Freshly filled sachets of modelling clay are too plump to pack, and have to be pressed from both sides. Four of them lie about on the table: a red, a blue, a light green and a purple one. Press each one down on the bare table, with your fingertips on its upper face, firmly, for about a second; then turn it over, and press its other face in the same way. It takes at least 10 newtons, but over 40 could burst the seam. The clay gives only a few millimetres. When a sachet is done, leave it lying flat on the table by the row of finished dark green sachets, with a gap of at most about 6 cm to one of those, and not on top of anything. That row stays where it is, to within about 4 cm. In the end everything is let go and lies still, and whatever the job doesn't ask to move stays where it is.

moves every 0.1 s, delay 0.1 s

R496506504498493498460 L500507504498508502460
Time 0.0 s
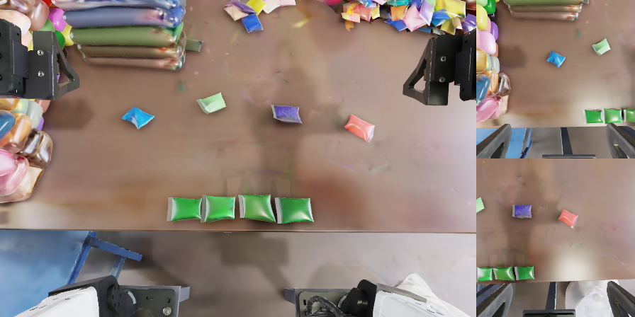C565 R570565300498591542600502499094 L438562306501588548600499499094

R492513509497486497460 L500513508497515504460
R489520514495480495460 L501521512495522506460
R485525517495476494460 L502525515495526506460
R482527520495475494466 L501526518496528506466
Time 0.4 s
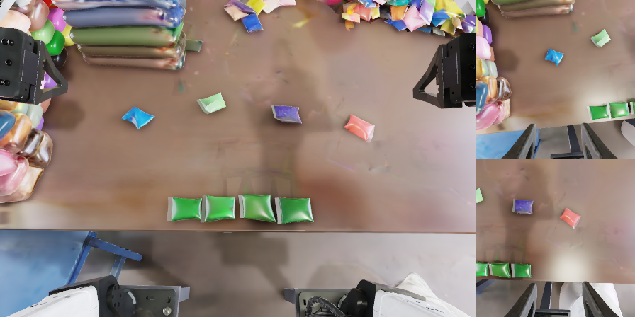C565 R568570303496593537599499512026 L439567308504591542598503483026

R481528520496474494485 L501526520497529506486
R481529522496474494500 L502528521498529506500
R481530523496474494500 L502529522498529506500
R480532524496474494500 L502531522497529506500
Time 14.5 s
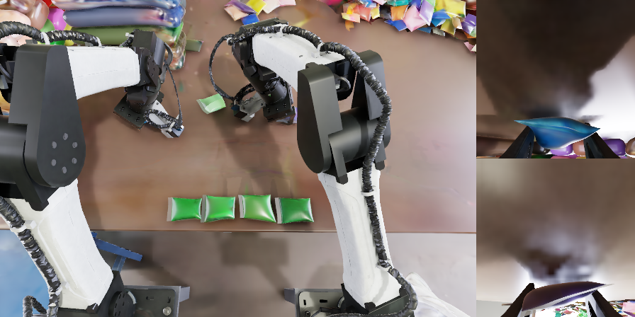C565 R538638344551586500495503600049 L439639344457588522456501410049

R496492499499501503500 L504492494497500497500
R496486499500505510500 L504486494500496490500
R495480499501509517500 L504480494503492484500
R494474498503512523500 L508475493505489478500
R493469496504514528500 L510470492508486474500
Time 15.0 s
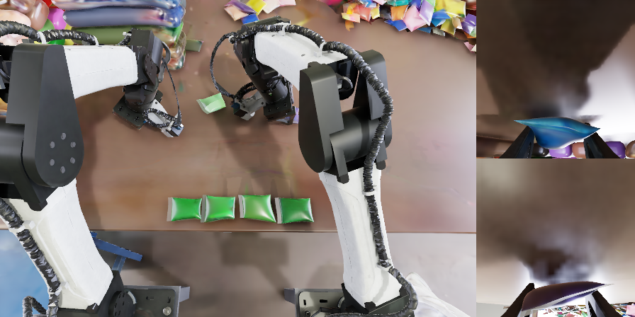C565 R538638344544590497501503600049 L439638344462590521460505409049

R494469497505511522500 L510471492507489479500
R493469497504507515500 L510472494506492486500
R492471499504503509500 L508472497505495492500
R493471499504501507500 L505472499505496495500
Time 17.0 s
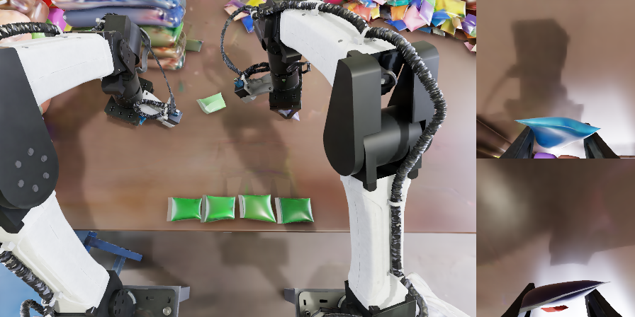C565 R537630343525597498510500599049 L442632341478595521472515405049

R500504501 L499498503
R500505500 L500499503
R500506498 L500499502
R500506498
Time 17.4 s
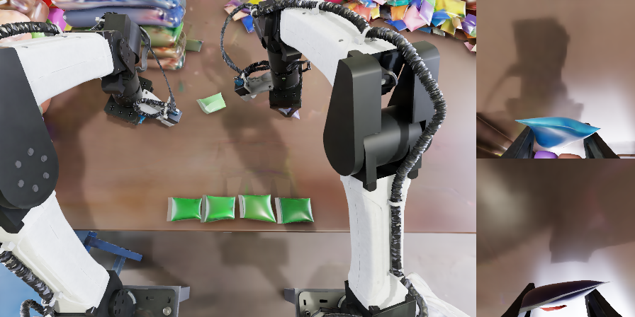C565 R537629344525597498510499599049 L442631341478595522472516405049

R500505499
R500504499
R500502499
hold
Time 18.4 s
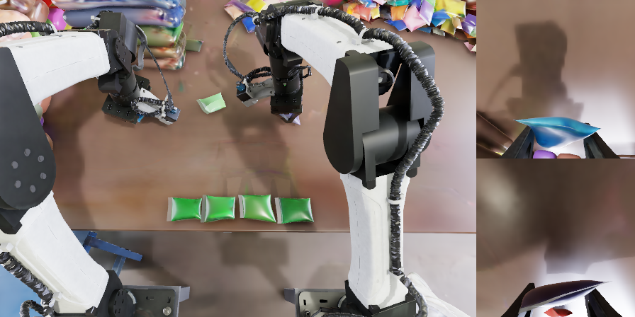C565 R539634340522597492515505599049 L440629342482595524477520405049

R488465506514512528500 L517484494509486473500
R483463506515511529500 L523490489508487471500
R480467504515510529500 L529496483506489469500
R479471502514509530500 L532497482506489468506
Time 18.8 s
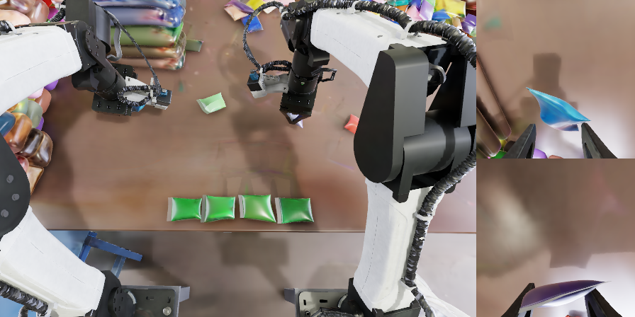C565 R539629337500600497527503596049 L442622341498594533495533406045

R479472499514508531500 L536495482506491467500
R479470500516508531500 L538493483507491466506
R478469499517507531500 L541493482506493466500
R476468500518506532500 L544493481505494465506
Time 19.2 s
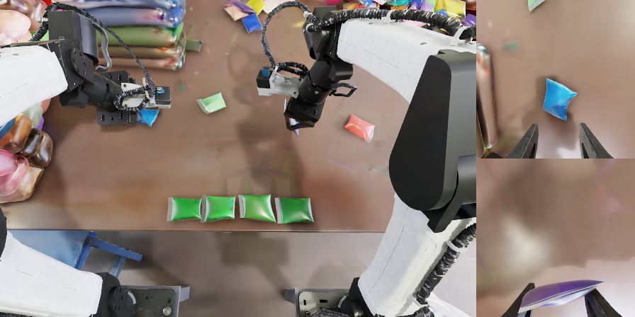C565 R537627331478598502536506593049 L449619335519590540512538408040

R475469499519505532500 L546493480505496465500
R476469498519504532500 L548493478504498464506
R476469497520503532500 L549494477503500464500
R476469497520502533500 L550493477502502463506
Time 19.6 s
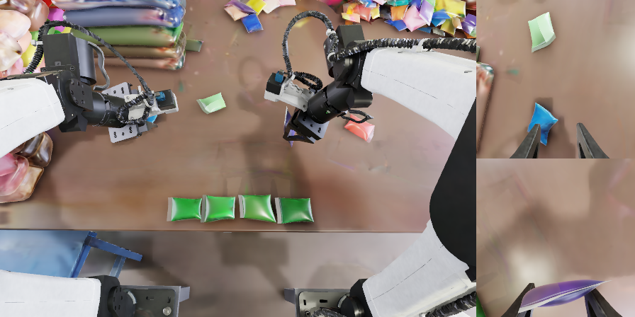C565 R534626323456589511542509590049 L459618328541580545525537411035

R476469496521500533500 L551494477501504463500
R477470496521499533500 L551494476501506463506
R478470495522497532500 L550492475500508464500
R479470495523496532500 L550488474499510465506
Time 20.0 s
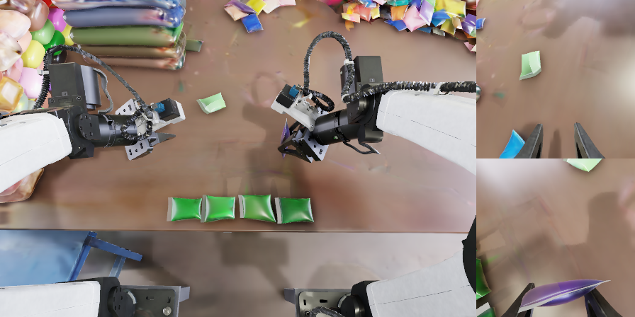C565 R530627315436575520543513589049 L469619321562565544534529410030

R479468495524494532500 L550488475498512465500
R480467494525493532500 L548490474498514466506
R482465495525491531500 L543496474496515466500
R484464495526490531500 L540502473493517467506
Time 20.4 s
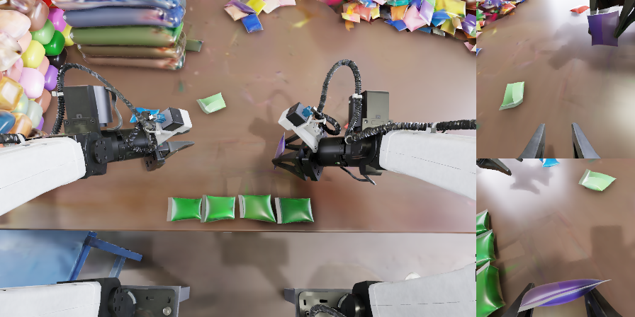C565 R526629309420555525540516590049 L480617316580545539533521408026

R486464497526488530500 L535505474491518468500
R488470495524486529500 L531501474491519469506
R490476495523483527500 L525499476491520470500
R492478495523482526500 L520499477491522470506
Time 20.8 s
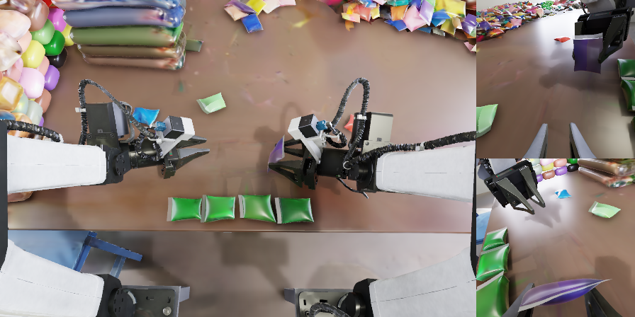C565 R523627308408531525530513594049 L487620313593526526525507403021

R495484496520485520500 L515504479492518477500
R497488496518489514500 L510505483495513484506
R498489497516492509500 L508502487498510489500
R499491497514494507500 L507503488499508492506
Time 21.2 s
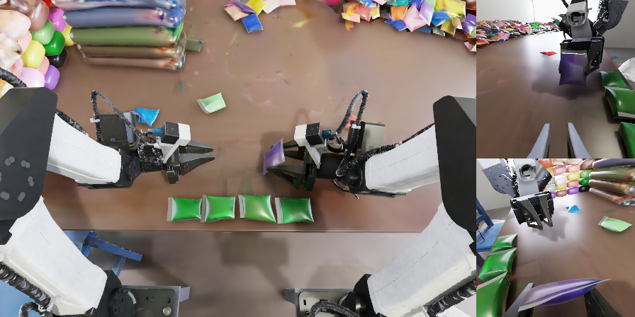C565 R521629308403517520522509597049 L489624311598513516517500401016

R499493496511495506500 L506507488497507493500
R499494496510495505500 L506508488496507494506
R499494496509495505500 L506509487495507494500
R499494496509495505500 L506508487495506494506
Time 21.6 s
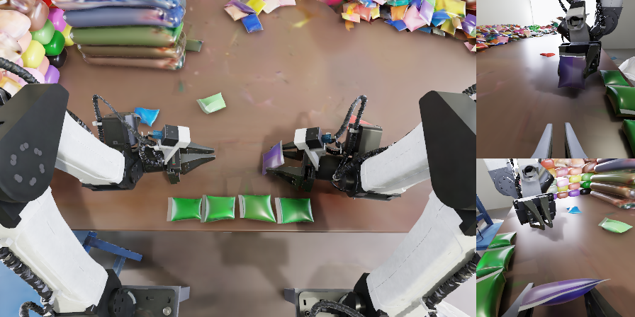C565 R521631308403515520521507598049 L489626311598512516516501401011

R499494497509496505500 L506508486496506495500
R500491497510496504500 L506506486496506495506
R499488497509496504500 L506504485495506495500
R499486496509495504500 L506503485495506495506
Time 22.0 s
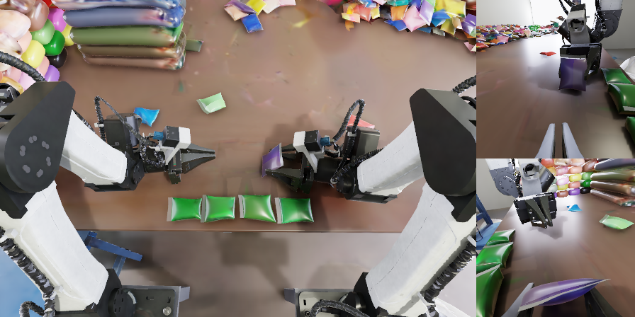C565 R521633308403515520521507598049 L489627312598511516516502401007

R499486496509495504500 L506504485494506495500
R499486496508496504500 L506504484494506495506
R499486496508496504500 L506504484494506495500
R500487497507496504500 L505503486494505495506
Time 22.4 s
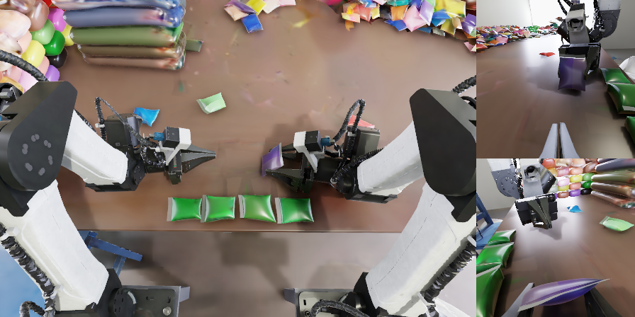C565 R521632308403513519520504598049 L490628310599510513513501401002

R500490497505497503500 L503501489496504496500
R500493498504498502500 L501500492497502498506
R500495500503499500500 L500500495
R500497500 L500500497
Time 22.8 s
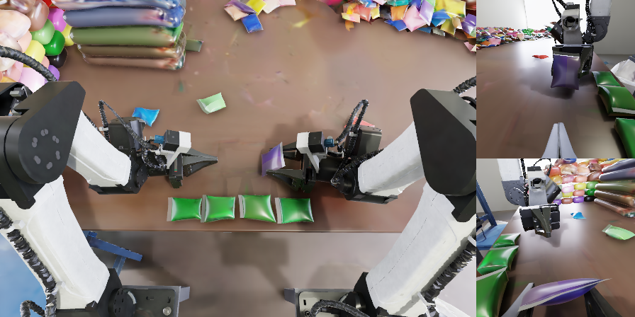C565 R521630307402510516517501599049 L491628308599507510510498401000

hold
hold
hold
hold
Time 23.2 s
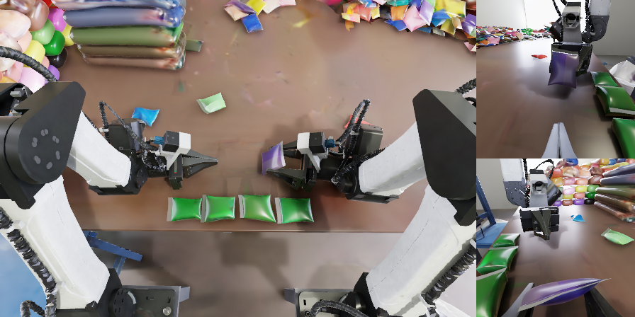C565 R521629307402510516516499599049 L491628308599507510510496401000

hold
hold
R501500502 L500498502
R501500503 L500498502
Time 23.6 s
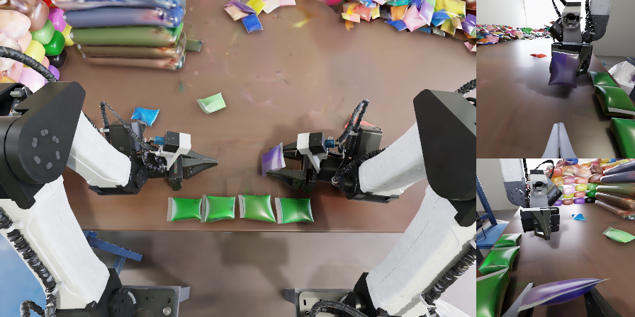C565 R521629307402510516516500599049 L491628307599507510510495401000

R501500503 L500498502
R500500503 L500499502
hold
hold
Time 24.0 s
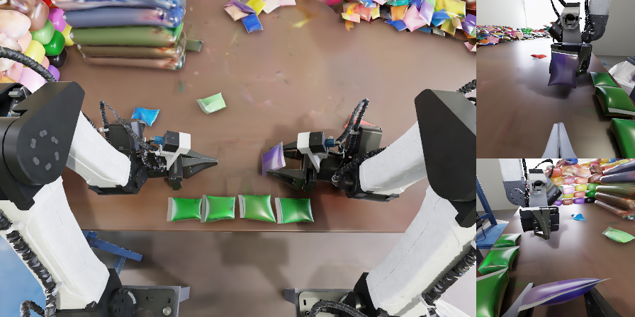C565 R521629307402510516516500599049 L491628307599507510510496401000

hold
R500501501500501500523 L493497507502494505540
R500501501500501500523 L487494513503489510540
R500501501500501500513 L480492517503485515540
R500503498 L476496519501483517532
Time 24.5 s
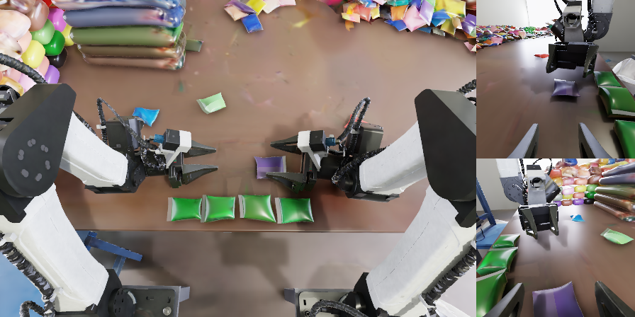C565 R521628308402510517517498599071 L490624310598513516515503401049

R500501497493504496500 L472503519498483520523
R500498497487508492500 L472507519496483521507
R501494499482511489500 L471507520496486523500
R501493498480512487500 L470504523497487524500
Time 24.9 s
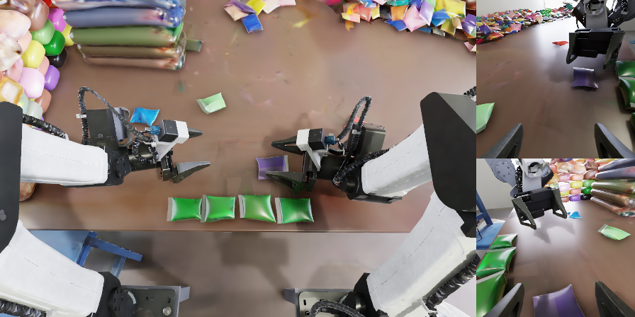C565 R522626308404516522523502597071 L483622314591530530529509405071

R501499497475513486500 L468504524496490525500
R500505493472513485500 L468505522495491526500
R500508492470512484500 L467506520494494526500
R501508493471511483500 L467506517494496527500
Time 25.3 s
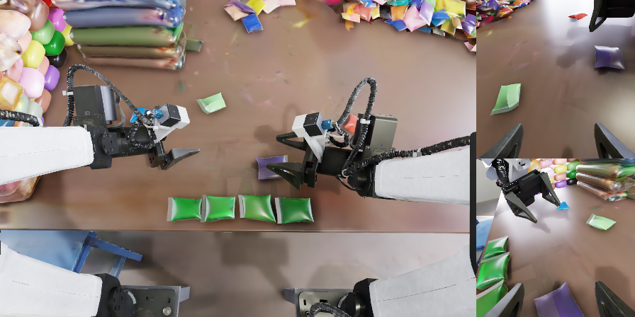C565 R523623308411534530537515592071 L477621322578550537532517407071

R502506495473510482500 L466505516494498527500
R502505495474509481500 L466505515494499527500
R503505493475509480500 L467507514493501526500
R504505492475508479500 L468510512491503526500
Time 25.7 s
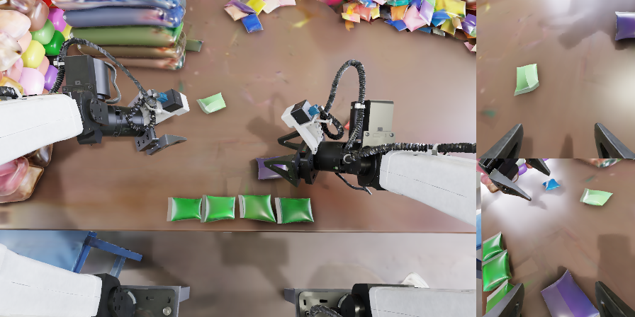C565 R523624309421555528548527583071 L470619329563568537527526407071

R505505490477507478500 L468514511489505525500
R505504490478506477500 L469517509487506525500
R506503489480505476500 L470517507487507524500
R507503489481504475500 L470516506487508524500
